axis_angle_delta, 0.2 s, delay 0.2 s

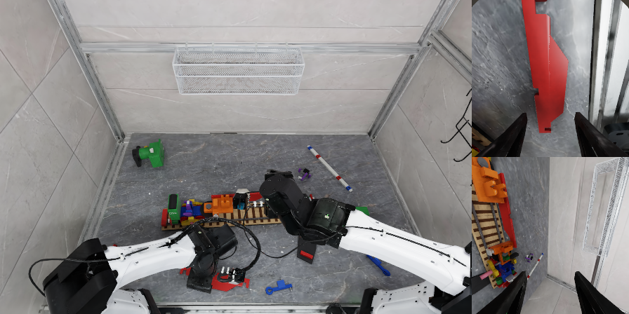R 287 -35 286, 86 17 -49, 49 4 87, 64. L 117 148 44, 1 0 -100, -98 20 -1, 65. Camera -120 65 888, 64 -1 -77, 0 -100 1

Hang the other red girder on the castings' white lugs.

right position: 0.0 0.0 0.0; rotation: 0.82 -0.49 0.29 0.1; gripper: 6.5
left position: 0.4 -0.6 -2.0; rotation: -0.75 -0.66 -0.07 1.9; gripper: 6.6
